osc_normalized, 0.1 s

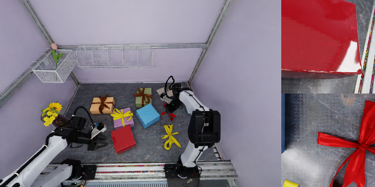R 364 -277 87, 11 15 -98, 61 -79 -6, 40. L 142 149 109, 2 -78 -62, -85 -34 40, 44. Camera -52 -64 791, 64 0 -77, -1 -100 -1

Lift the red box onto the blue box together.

[-0.069, 0.093, 0.022, 0.045, -0.066, 0.149, -0.80, 0.000, 0.000, 0.000, 0.000, 0.000, 0.000, -0.02]
